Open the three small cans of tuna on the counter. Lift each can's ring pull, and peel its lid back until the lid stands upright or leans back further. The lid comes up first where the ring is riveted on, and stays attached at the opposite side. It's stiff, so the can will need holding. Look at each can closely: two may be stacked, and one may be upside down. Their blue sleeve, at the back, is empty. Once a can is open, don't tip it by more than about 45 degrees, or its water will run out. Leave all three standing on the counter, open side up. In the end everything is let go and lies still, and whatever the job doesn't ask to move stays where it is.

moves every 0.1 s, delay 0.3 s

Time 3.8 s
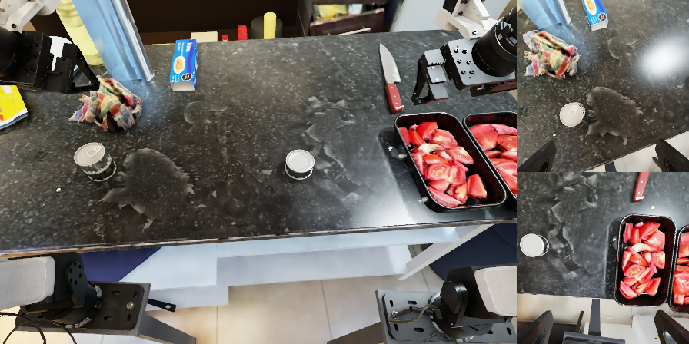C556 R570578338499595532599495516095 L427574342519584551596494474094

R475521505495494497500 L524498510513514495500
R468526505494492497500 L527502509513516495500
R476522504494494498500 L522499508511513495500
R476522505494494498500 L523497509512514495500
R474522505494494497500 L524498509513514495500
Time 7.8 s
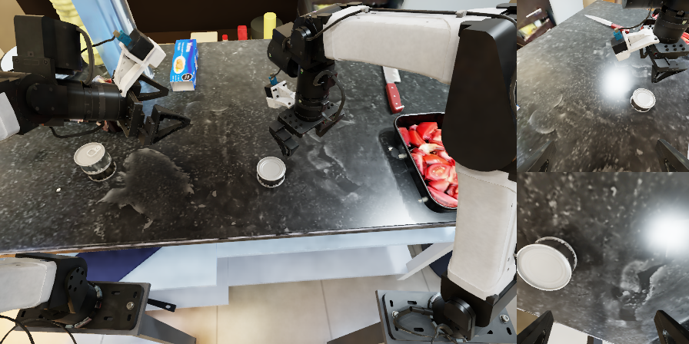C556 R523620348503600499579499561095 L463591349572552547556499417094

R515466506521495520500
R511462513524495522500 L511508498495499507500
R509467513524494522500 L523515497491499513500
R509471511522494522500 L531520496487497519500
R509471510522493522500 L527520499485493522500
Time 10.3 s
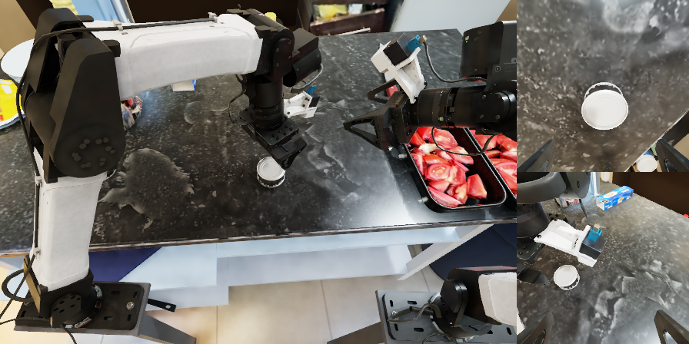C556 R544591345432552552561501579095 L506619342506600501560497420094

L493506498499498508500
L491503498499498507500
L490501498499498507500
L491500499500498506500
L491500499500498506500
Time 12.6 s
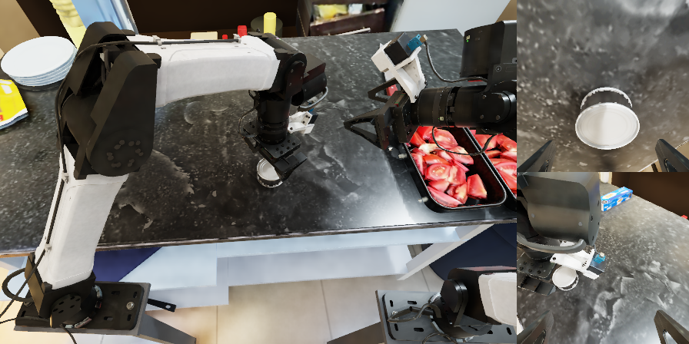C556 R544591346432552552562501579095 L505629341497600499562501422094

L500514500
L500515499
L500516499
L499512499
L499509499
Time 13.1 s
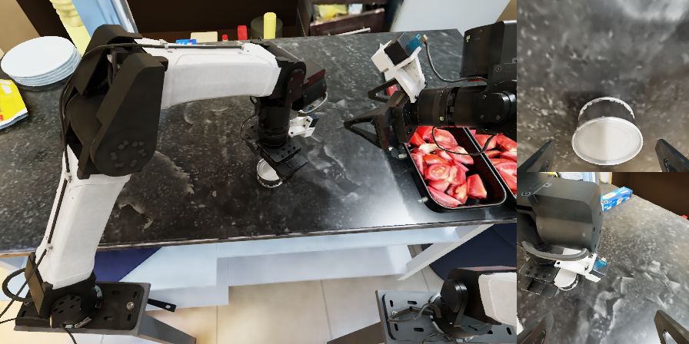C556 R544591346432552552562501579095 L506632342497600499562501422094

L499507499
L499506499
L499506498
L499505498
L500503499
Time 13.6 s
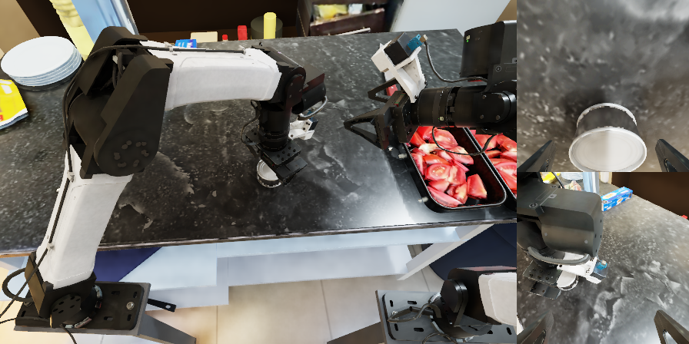C556 R544591346432552552562501579095 L506634342498600499562501422094

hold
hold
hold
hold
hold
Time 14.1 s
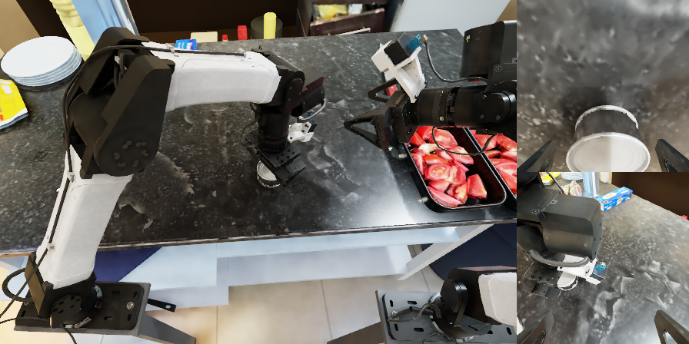C556 R544591346432552552562501579095 L506635342497600499562501422094

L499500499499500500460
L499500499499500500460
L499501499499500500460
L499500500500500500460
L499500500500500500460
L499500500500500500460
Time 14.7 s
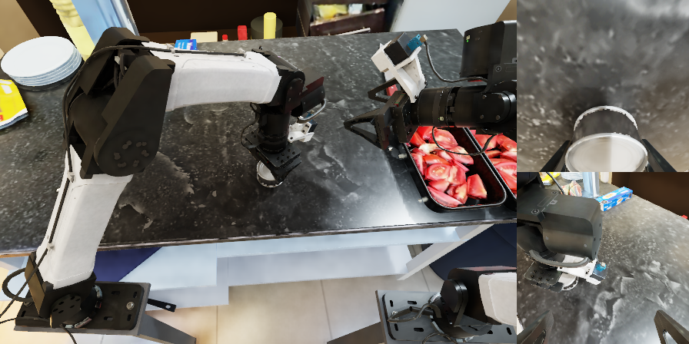C556 R544591346432552552562501579095 L506635342498600499562501422064

R501501502493503503500 L500491500
R502502505485505506500 L500481501501500499490
R503502507479507509500 L503474504505499496490
R504499510477508511500 L506468507509497492490
R503496508477508512500 L511464510515496487490
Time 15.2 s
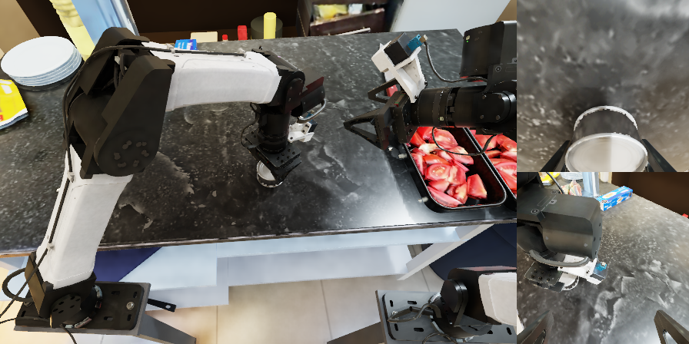C556 R544592345432554551563506578095 L506635342497600499562501422064

R501496506476507513500 L516459514520494482490
R500496506476507513500 L522457520525493479490
R500497505475507514500 L527458525527493477490
R501497505475507514500 L529460527528492477490
R501497505474507514500 L529460529528492476490
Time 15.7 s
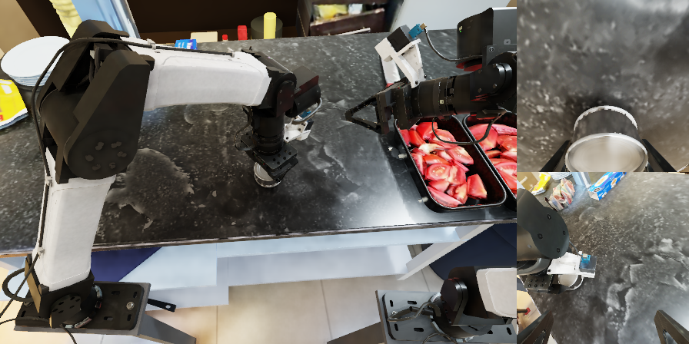C556 R546593350432559542569533564095 L505631341505600508566503425064

R500497505475507514500 L530457530528492475490
R500497505475507514500 L530453531529492474490
R500497504474507514500 L531449532530491473490
R500496505474507514500 L531447531531491473490
R500495505474507515500 L531445531531491472490
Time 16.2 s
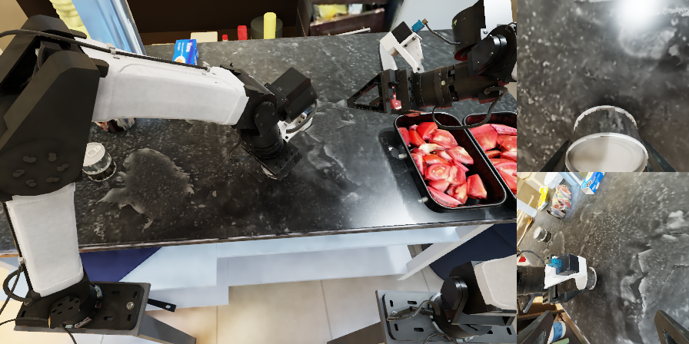C556 R547595353428561532568559543095 L510628344521592532572508431064

R500496504474508515500 L531443532531491472490
R500496504474508515500 L530440532531491471490
R500496504474508514500 L530436532532490470490
R500495505474508514500 L528434530532490470490
R500495505474508515500 L528432529532490469490
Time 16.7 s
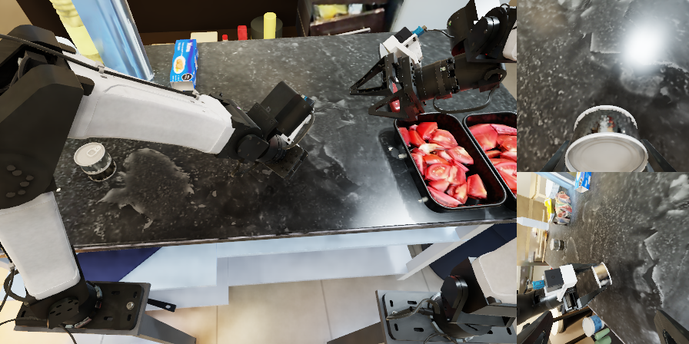C556 R549596356422559521562577515095 L515625349534576555578510438064

R500495505474508515500 L526433528532490469490
R501496505473508515500 L524437527531490470490
R500495505473508515500 L518449522524492477490
R500495505473508515500 L511456516517494483490
R495496503476508514500 L507458512513496487490
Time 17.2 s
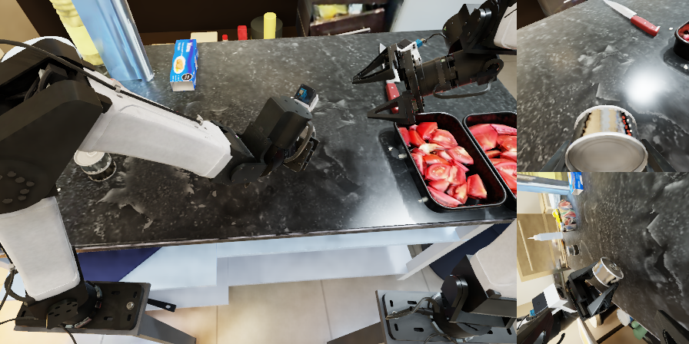C556 R550597359417554513552584485095 L523615356544548576585506447064

R490498503478507513500 L506462509511497489490
R485499501484505510500 L505466508509498490490
R484500501489503508500 L505469507509498491490
R483501501494502506500 L505472505507499492490
R484502500495501505500 L504476504506499494490
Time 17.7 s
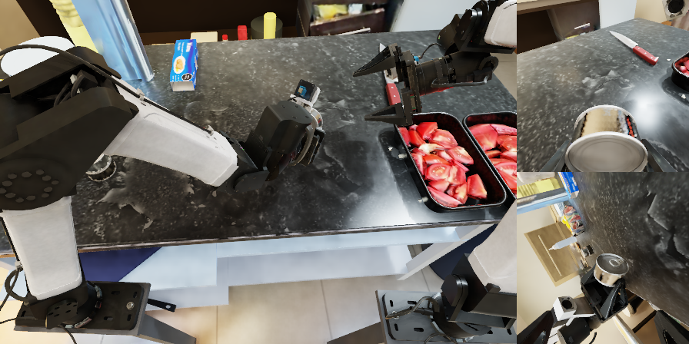C556 R549597361412547509540582459095 L525611358544537582587504451064

R487500501497501505500 L504481502504500495490
R488497501499500505500 L503485501503500496490
R488497500500500504500 L503488501502500497490
R488496499500500504500 L502490501
R491493499500500504500 L502492500
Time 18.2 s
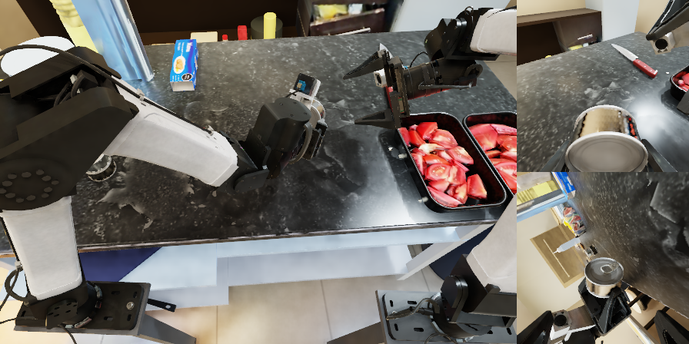C556 R545600361411545508537580454095 L525607360545531584588502452064

R494490500501500504500 L501493501
R496488500502500504500 L501495500
R496488499502499504500 L501498500
R496489498501499504500
R496490498501499503500 L500502500
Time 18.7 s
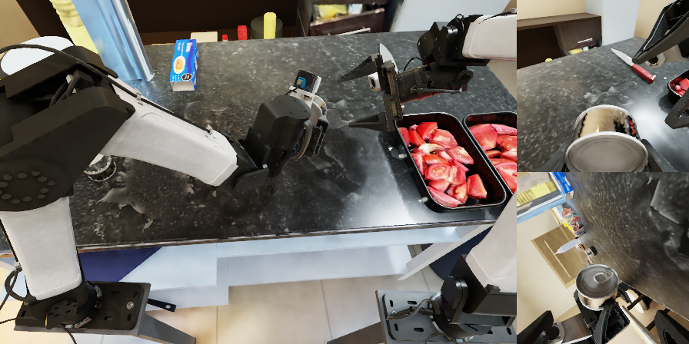C556 R543602361411545508536580452095 L526604360545528584588501452064

R497493498 L500502500
R498495498 L500503500
R499498499 L500502500
L499503500
L500503500
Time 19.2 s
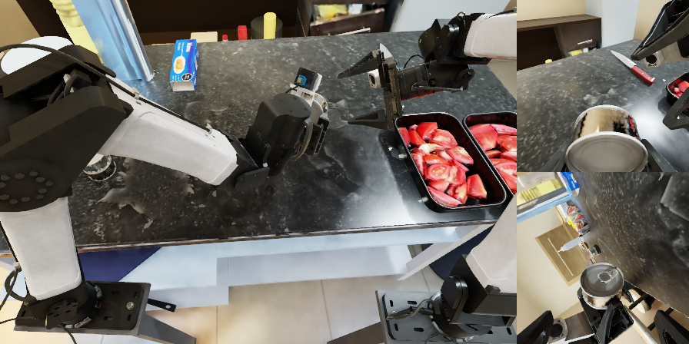C556 R542599361410542508534582454095 L526604360545528585588501452064

L499503500
L499503500
L500503500
R498499501499499497500 L500503500491496486490
R495498500498498494500 L500503500483492471490
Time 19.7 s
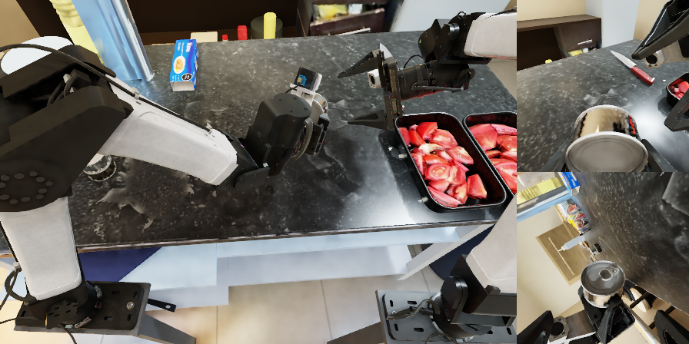C556 R542599361409542507534581453095 L526604360545528585588501452064

R494498500496498491500 L500502500476488458490
R495503499494498489500 L500502500473486451490
R498506498492498487500 L500502500471485448490
R499509498491499487500 L500502500471484447490
R492518496491500489500 L500502500470484446490
R487526494491501492500 L500502500471485448490
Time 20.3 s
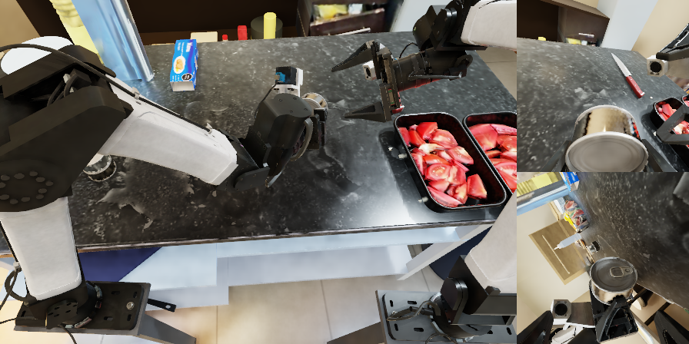C556 R539594361412547504541579455095 L526604360546529584584454470064

R488527495492501494500 L500502500478489460490
R490526498495502495500 L500502500486493475490
R492522503498503496500 L500502499492496486490
R492521503498503496500 L501502499495498492490
R495516504499503496500 L500502500497499496490
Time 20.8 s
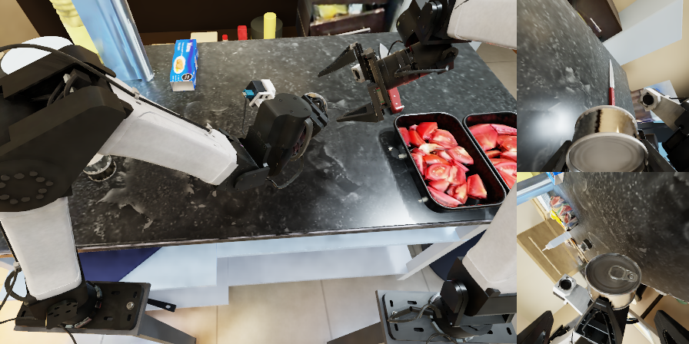C556 R533597358415553498547574451095 L525605360546529584550413502064

R497513505500503497500
R498514504500503497500
R497514503500502497500
R495514503500502497500
R495513503500502497500
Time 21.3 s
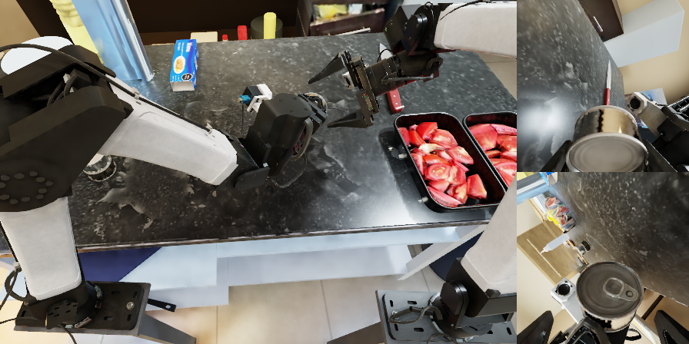C556 R529601358415553498546573449095 L525605360547529584544410507064

R498513503499502496500
R501511503499502496500
R503510503500502496500
R503510503500502497500
R503510503500502497500
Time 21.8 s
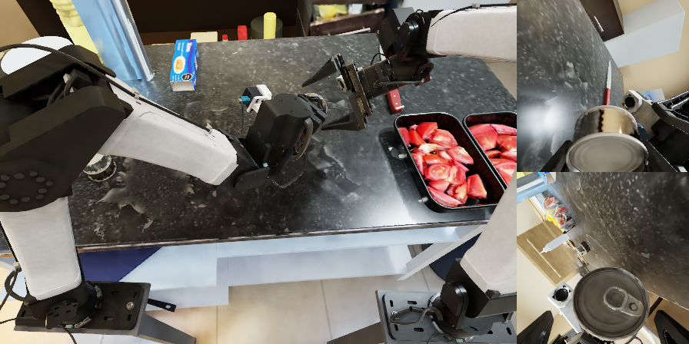C556 R527602358415553498547573450095 L525605360546529584544410507064

R503510503499502497500
R503509502499502497500
R502507501
R502505500
R501503500
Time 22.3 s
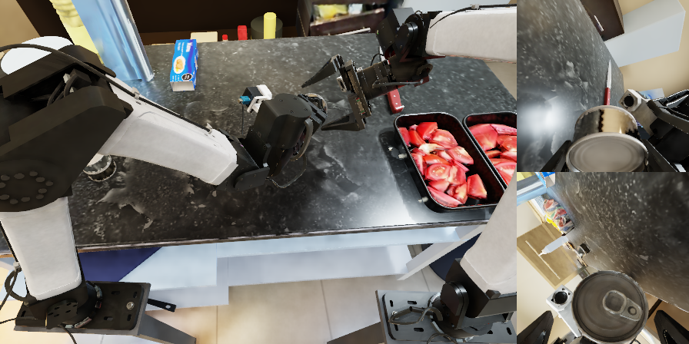C556 R527603359416554499547572449095 L526605360547529583544410507064

hold
hold
hold
hold
R498502501
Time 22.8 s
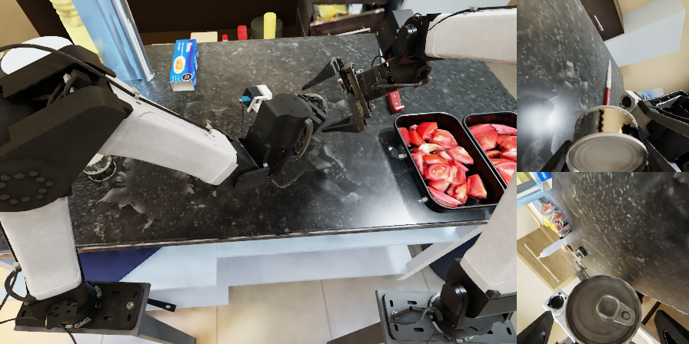C556 R527604359417556500548571449095 L526605360547529583544410507064

R495504501
R493505502
R494505501
R496505501
R498505501
R499505501
R499505500
R499505500
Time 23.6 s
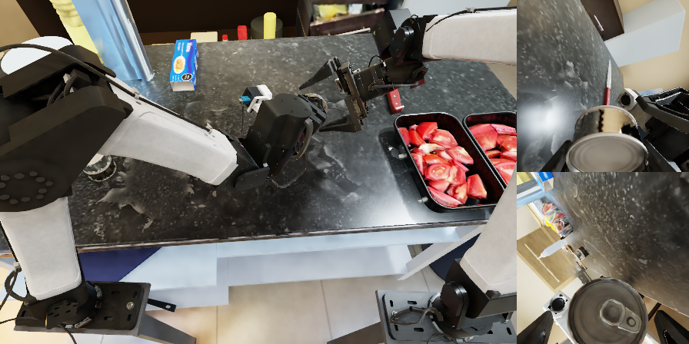C556 R526605360417555500548572449094 L526605360547529583544410507064

R499504500
R499504500
R499502500
hold
hold
hold
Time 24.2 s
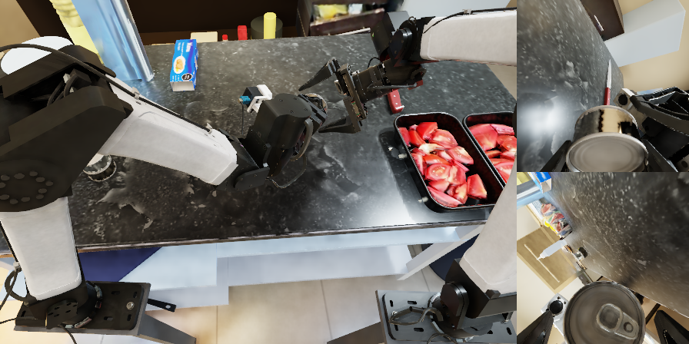C556 R526606360417555499548571448094 L526605360547529583544410507064

R500499500500500500460
R500499500500500500460
R500499500500500500460
R501500500500500500460
R500500500500500500460
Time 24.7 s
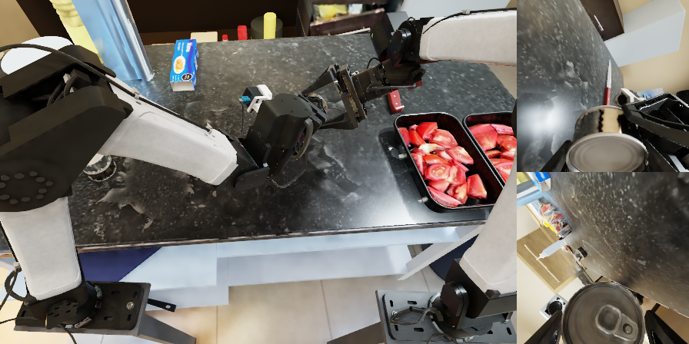C556 R526606360417555499548571448064 L526605360547529583544410507064

R500499500500500500460
L500500500500500500532
L500500500500500500532
L500500500500500500527
hold
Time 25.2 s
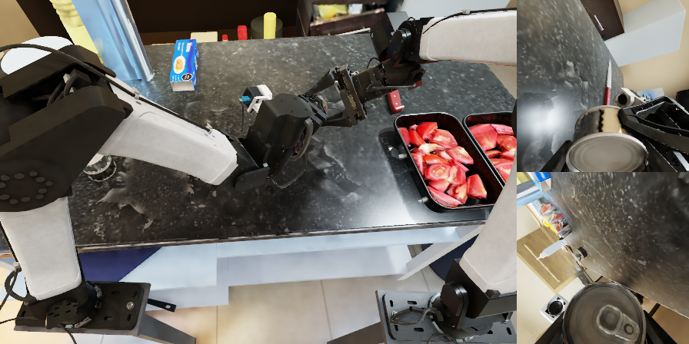C556 R526606360417556499548571448064 L526605360547529583544410507067

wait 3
L493495487
L486491474
L485491474
L483496473502502506491
R500499502 L481506476502503514491
R503501508503499501490 L476519473502505523485
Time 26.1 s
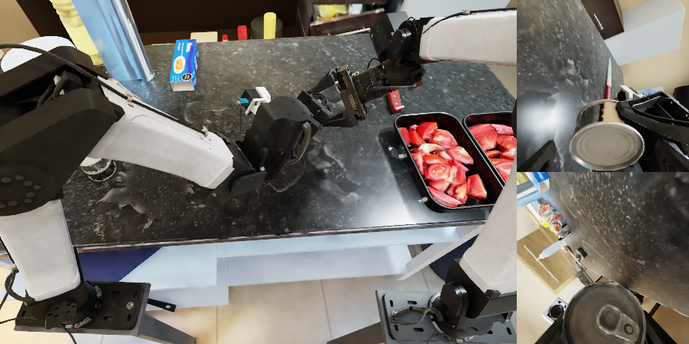C556 R526606359417556499548570447064 L524603354548529583544410505094

R506504514505498501490 L476521470503506527490
R504507511510496502490 L475523469503507530484
R502506504514493503490 L473525468503507531489
R498505496520491505490 L472527469503507532485
R495506490523490506490 L471528469503507533490
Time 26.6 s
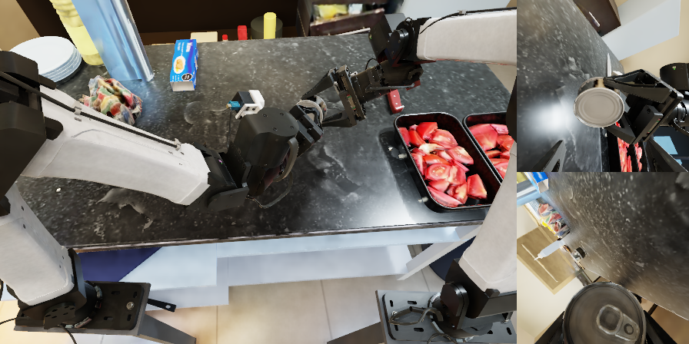C556 R526608361417556498550571451064 L520601345550531581557418496071

R491503487526488507490 L470528469503507533485
R489493489531488508490 L469529469503507534489
R486486491534487509490 L468529469503507534485
R485485490535486510490 L467529470503507534490
R486488491534486510490 L465530471503506535490
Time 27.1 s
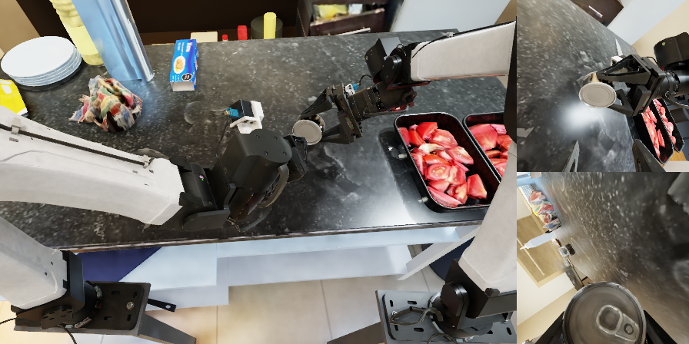C556 R525617356416555499553579470064 L514604334548540578577439484046

R486490490534486510490 L464530471504506535495
R486490490534486509490 L463530471504506535500
R485488490534486509490 L461530472505506535500
R486487490534486510490 L460528473505506535500
R486488490534486510490 L459527474506505535500
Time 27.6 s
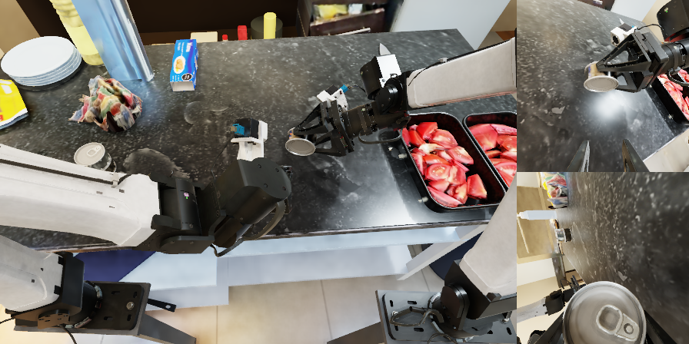C556 R521620349413549501549587504064 L509608322544549575589465471032

R486489489534486510490 L464523483504503528500
R486489488534486510490 L469519493503500521500
R486488488535486510490 L474514500502498515500
R486489488535486510490 L477510502502498511500
R486489489535486510490 L480509502502498510500
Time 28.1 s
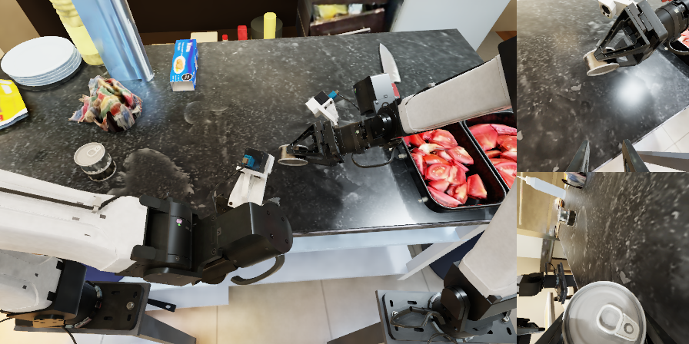C556 R516623343410544501541583538064 L503613312537557574591491461032

R487490488534486510490 L481508502502498509500
R487493487533486510490 L483509501501498508500
R488496486532486510490 L487508500501499506500
R488499485531486509490 L493505500500499503500
R488501484530486509490 L497501500
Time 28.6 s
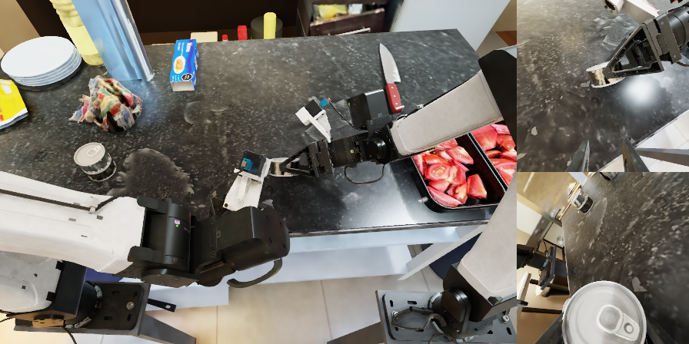C556 R511624337407537500527566570064 L499614313532558575592499462032

R488500484531486509490
R488500483531486509490
R489501483531486508490 L502499500
R489501483530486508490 L502500500
R490502484529487508490 L502499500
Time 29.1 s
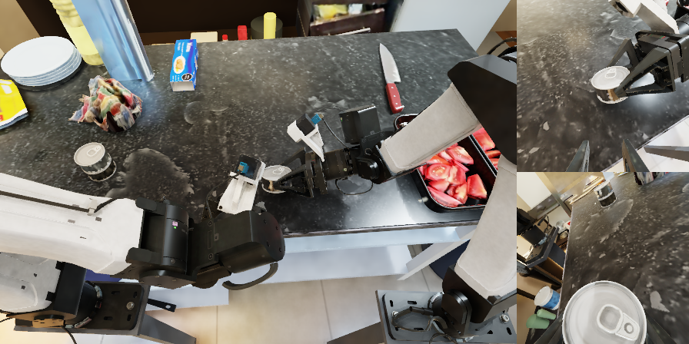C556 R507627330405532496510542590064 L497615313529559575593502462032

R491504484527487508490 L502499500
R494501488520491507490 L502499500
R496502492515493506490 L502499500
R498503494511495505490 L502500500
R499504494509496504490 L502499500
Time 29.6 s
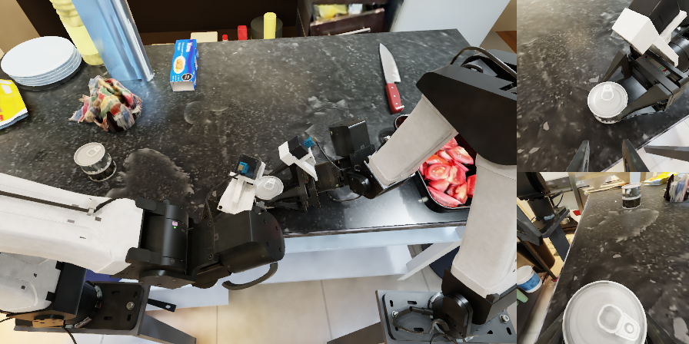C556 R503631325405529490494514599064 L497615313529559575593502462032

R499504495506497504490 L502499500
R500503496505497504490 L502500500
R500504497503498503490 L502499500
R501503497502498502490 L502499500
R501503497501499502531
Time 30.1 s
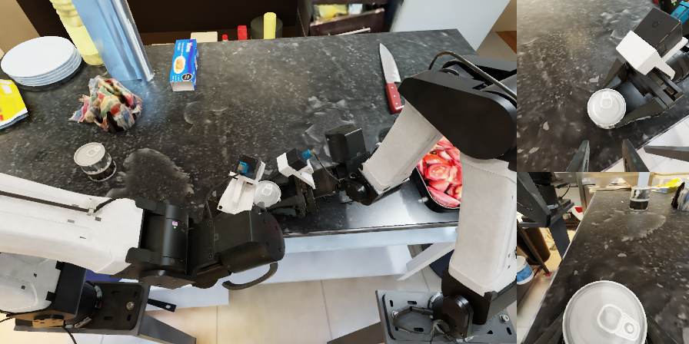C556 R502634324405528489490505599064 L497615313529559575593502462032

R501503497500500501531
R501502498500500501527
R501500498
R502501497
R502501497
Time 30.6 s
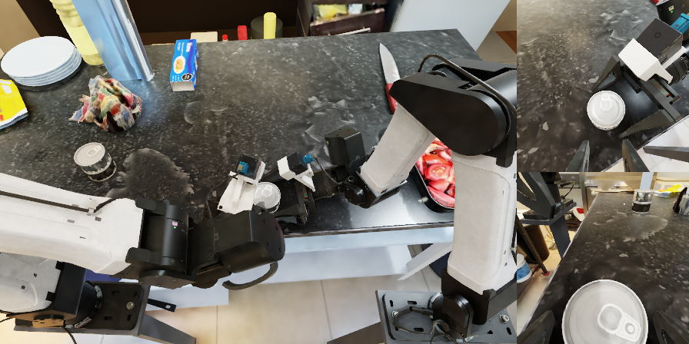C556 R502635324404526489489502599093 L497615313530559575593502462032

R502501497
R501500498498497500500
R500499498499493500500
R500499499499490499500
R501498499499489499500
